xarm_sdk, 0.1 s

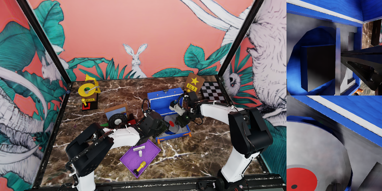R 337 -161 32, 16 38 -91, 62 -76 -21, 0. L 298 -85 75, 44 -66 -61, 11 -63 77, 36. Camera -86 54 827, 63 -3 -78, -6 -100 -1
right.set_servo_cartesian([337.2, -160.5, 32.1, -167.3, -20.6, 34.7])
right.set_gripper_position(0)
left.set_servo_cartesian([298.1, -84.8, 75.1, 128.4, -11.6, 24.5])
left.set_gripper_position(317)

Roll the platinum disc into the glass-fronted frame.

right.set_servo_cartesian([333.4, -161.3, 28.1, -167.2, -19.3, 35.0])
left.set_servo_cartesian([304.2, -91.5, 71.1, 128.1, -11.7, 25.5])
left.set_gripper_position(320)
